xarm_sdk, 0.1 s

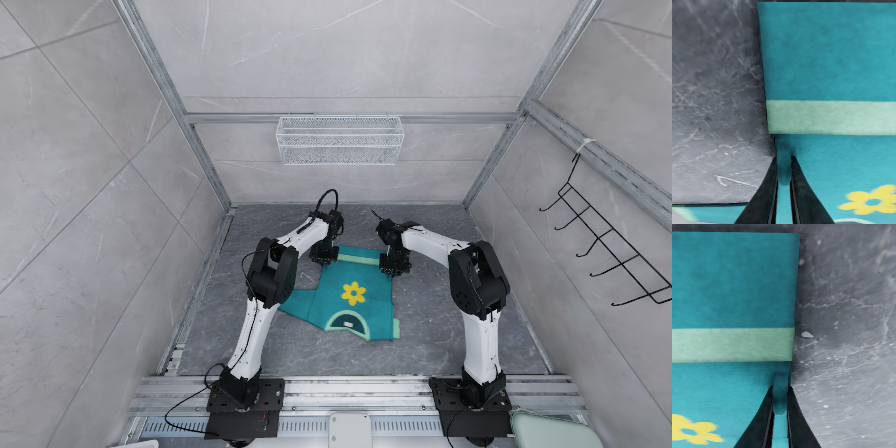R 358 -142 17, -4 -2 -100, -17 -99 2, 11. L 402 104 17, -4 2 -100, -17 -99 -1, 11. Camera -47 64 799, 64 0 -77, 0 -100 0
right.set_servo_cartesian([358.0, -142.5, 17.2, 178.7, 2.3, -9.7])
right.set_gripper_position(102)
left.set_servo_cartesian([402.3, 104.2, 17.1, -179.5, 2.2, -9.5])
left.set_gripper_position(102)

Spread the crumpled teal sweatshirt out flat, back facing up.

right.set_servo_cartesian([403.3, -151.0, 57.4, 179.4, 1.0, -7.3])
right.set_gripper_position(0)
left.set_servo_cartesian([436.9, 117.3, 56.1, -181.9, 1.4, -7.5])
left.set_gripper_position(0)
